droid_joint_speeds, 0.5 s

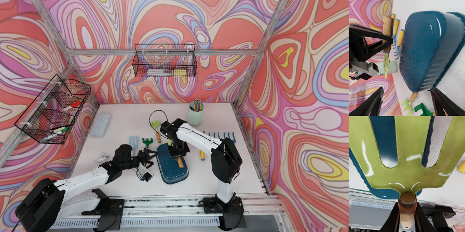R joints 45 105 87 -81 -4 28, 211 -82 129, -16 -5 -99, 26 -96 0, 23. L joints -35 65 20 14 28 99, 211 56 124, 34 -82 -46, -29 38 -88, 77. Camera -126 -54 899, 64 -1 -77, -1 -100 0

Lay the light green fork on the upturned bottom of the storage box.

[0.00, 0.00, 0.00, 0.00, 0.00, 0.00, 0.93, -0.01, 0.15, 0.32, -0.38, -0.17, -0.60, 0.55]
